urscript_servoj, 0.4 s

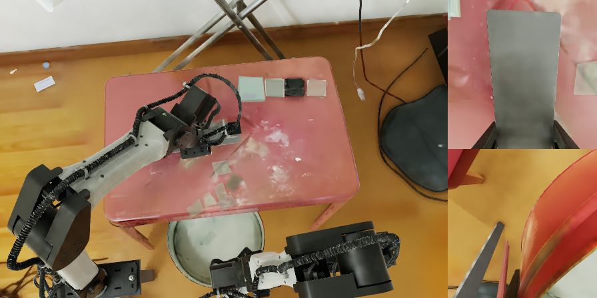R joints 94 112 38 -18 0 -39, -16 -72 -95, -1 -2 -100, 74 68 -2, 4. L joints -43 108 77 -39 -2 46, 317 25 68, 28 -21 -94, -96 -6 -27, 52. Camera 3 -9 856, 33 -3 -94, -11 -99 -1
servoj([1.6349, 1.9467, 0.6610, -0.3083, -0.0041, -0.6777]) # right
rq_move(245) # right
servoj([-0.7487, 1.8796, 1.3419, -0.6743, -0.0357, 0.8050]) # left
rq_move(115) # left

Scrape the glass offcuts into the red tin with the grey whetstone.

rq_move(255) # right
servoj([-0.7376, 1.9052, 1.3937, -0.7012, 0.0349, 0.8724]) # left
rq_move(226) # left
